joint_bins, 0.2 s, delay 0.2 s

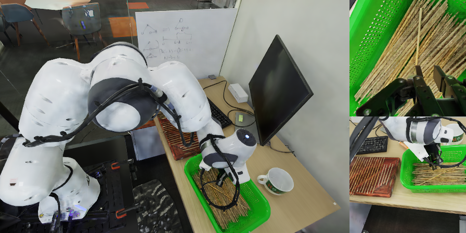R joints -5 36 -5 -115 4 149 35, 588 -109 100, -2 0 -100, 75 66 -2, 24. Camera 249 -327 875, 25 62 -74, 95 -31 6

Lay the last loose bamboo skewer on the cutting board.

128 131 127 130 128 130 129 69
